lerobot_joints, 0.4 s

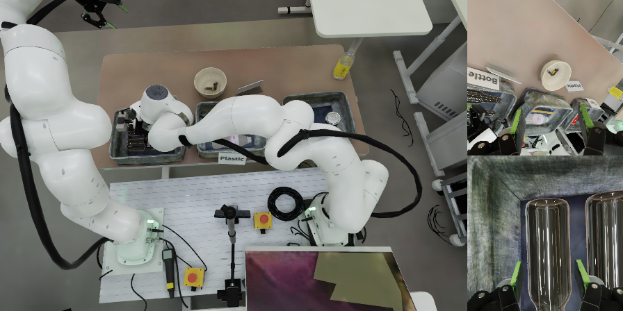R joints 50 46 18 -76 3 138 -26, 320 338 37, -8 37 -92, 100 0 -8, 64. L joints -27 14 40 -75 -40 86 -25, 631 338 388, 9 -48 -87, 58 -69 44, 64. Camera -158 6 1070, 36 -2 -93, -7 -100 0
{"right_j1.pos": 50.2, "right_j2.pos": 46.0, "right_j3.pos": 18.0, "right_j4.pos": -76.4, "right_j5.pos": 3.0, "right_j6.pos": 137.8, "right_j7.pos": -26.5, "right_grip.pos": 72, "left_j1.pos": -27.1, "left_j2.pos": 13.9, "left_j3.pos": 39.9, "left_j4.pos": -74.5, "left_j5.pos": -39.6, "left_j6.pos": 85.7, "left_j7.pos": -25.0, "left_grip.pos": 73}

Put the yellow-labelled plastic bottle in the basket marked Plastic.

{"right_j1.pos": 49.6, "right_j2.pos": 43.5, "right_j3.pos": 18.3, "right_j4.pos": -77.9, "right_j5.pos": 3.3, "right_j6.pos": 137.0, "right_j7.pos": -26.6, "right_grip.pos": 72, "left_j1.pos": -27.1, "left_j2.pos": 14.0, "left_j3.pos": 39.9, "left_j4.pos": -74.5, "left_j5.pos": -39.6, "left_j6.pos": 85.7, "left_j7.pos": -25.0, "left_grip.pos": 73}
